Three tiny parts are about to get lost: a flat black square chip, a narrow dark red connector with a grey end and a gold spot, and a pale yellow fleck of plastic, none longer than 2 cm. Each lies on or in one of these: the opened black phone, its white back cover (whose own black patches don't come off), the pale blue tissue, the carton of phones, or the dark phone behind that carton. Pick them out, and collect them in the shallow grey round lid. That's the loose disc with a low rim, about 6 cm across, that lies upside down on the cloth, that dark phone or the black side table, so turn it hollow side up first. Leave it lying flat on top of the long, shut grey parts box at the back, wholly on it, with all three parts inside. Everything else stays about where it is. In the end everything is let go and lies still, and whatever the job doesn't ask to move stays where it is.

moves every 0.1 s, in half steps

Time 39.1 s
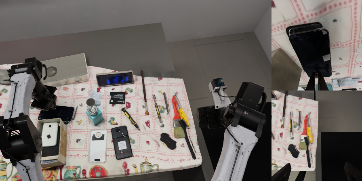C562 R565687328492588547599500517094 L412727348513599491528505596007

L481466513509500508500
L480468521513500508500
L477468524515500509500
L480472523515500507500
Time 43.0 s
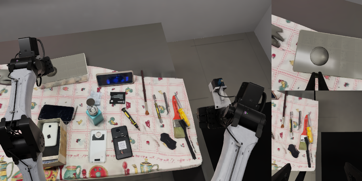C562 R565687328492588547599500517094 L400710388484584552593495537007

L502546545508522510500
L503548541507520507500
L503548537505518505500
L503550537506518503500
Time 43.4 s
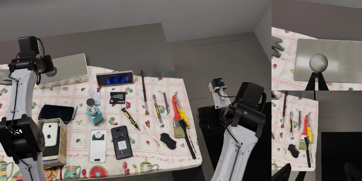C562 R565687328492588547599500517094 L400709392484581557596499529007

L501550537506516503500
L501546539506516503500
L501542539508516503500
L502540535506514501500
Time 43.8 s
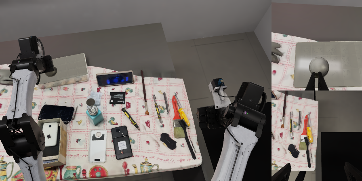C562 R565687328492588547599500517094 L399711394485580559597501524007

L504534531506510499500
L505532527506508499500
L505532525504506499500
L505534525505506497500
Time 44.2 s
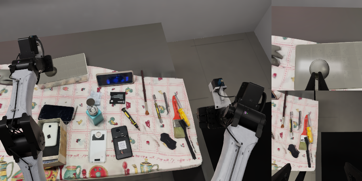C562 R565687328492588547599500517094 L399711395485579560598502522007

L506536523503504496500
L505532519
L504520513
L503500507
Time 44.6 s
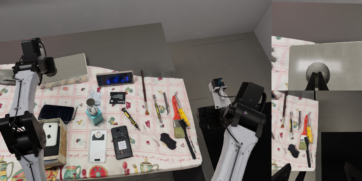C562 R565687328492588547599500517094 L399717397487579560598501520007

L501488506
L499488504
L500492500
hold
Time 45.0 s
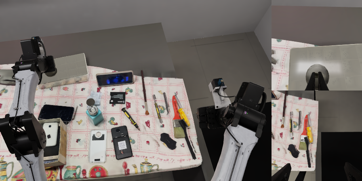C562 R565687328492588547599500517094 L399715398487578561598500520007

hold
L501500496
L501500496
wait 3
L501502496
hold
hold
L503518496
L503534494
L503538496
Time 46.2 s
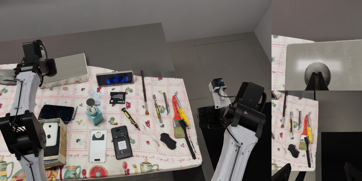C562 R565687328492588547599500517094 L400722396488581558598500520007

L501520504
L501494514512500502500
L501486516512500502500
L502488511510500502500
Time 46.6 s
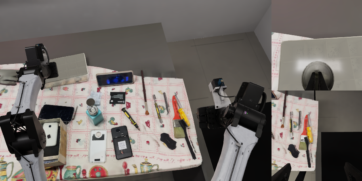C562 R565687328492588547599500517094 L400725397488580559598500520007

L503490507506500501500
L504490503
L504490503
L504490501
L504488501
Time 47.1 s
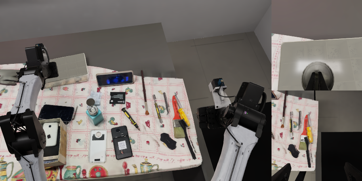C562 R565687328492588547599500517094 L399725397488579560598500520007

L504490501502500500509
L502490500502500500509
L502490500502500500506
L500488500
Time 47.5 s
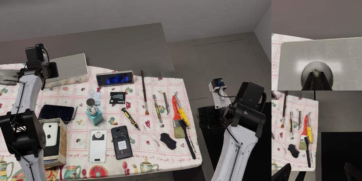C562 R565687328492588547599500517094 L400725397488579560598500520015

L500490502
L500490502
L500474502
L500458502
L501450496
L502446490500498500500
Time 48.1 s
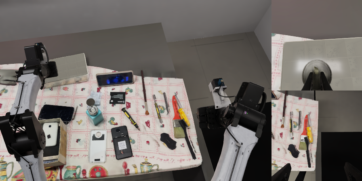C562 R565687328492588547599500517094 L400722396488579560598500520015

L507446465492496497510
L509452439487494495510
L510462437485494495506
L512480423481492494500
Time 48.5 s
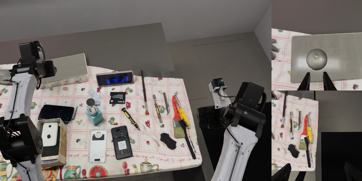C562 R565687328492588547599500517094 L401713389488581557598499521024

L513496417477492492500
L514512403471490491500
L509512428477492494500
L511508431479492494500
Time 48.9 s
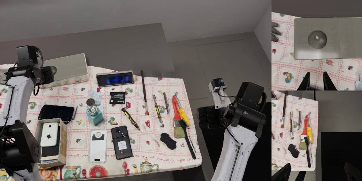C562 R565687328492588547599500517094 L403711377490587549597498524025

L510506423477490494500
L514510405471490493500
L509506428479492494500
L510506427479492494500
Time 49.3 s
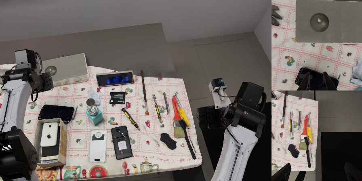C562 R565687328492588547599500517094 L405709367491591541596497527025

L511514419477490494500
L514518403471490493500
L510514427476492496500
L510510427476492496500
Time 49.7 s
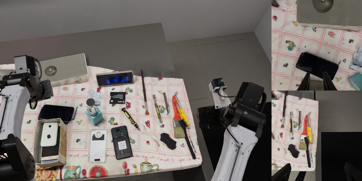C562 R565687328492588547599500517094 L407709355492594533595497530025

L511514419475490493500
L515518399469490492500
L510514423475492493500
L512512423477492494500
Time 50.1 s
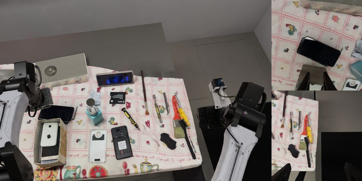C562 R565687328492588547599500517094 L409709344494597524594498533025

L513514417475492493500
L517516397469490492500
L513512421475492493500
L511510427477492494500
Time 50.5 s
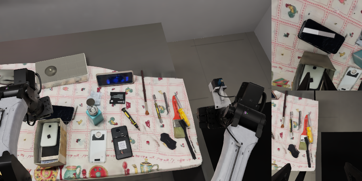C562 R565687328492588547599500517094 L411709333496599516593499536025

L508512432477492494500
L509516428475492493500
L508512436477492494500
L506512444479492494500
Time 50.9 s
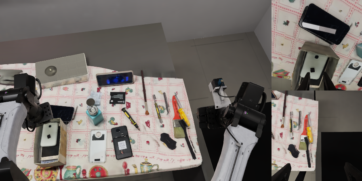C562 R565687328492588547599500517094 L413709326497599509593499538025

L505510452481492494500
L504512456483494495500
L504512458483494495500
L501510460485494495500
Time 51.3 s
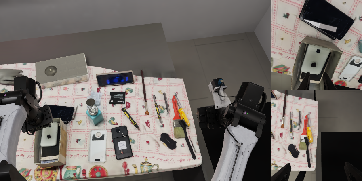C562 R565687328492588547599500517094 L413709322497600506592500539025

L501510462485494495500
L503510462485494495500
L502510466485494495500
L503510472485496495500
